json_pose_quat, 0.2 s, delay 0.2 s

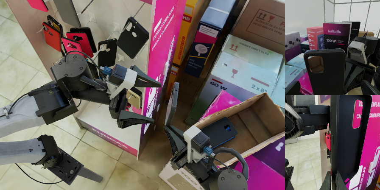R 237 -2 281, 33 94 4, 94 -33 -4, 9. L 248 57 353, 35 -94 -1, -94 -35 0, 91. Camera 65 -33 809, 37 24 -90, 54 -84 0
{"right": {"position": [0.237, -0.002, 0.281], "rotation": [0.428, -0.572, -0.389, -0.582], "gripper": 0.009}, "left": {"position": [0.248, 0.057, 0.353], "rotation": [0.403, 0.583, -0.405, 0.578], "gripper": 0.091}}

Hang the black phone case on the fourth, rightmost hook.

{"right": {"position": [0.232, 0.000, 0.289], "rotation": [0.439, -0.558, -0.396, -0.582], "gripper": 0.006}, "left": {"position": [0.250, 0.056, 0.354], "rotation": [0.403, 0.589, -0.394, 0.580], "gripper": 0.092}}
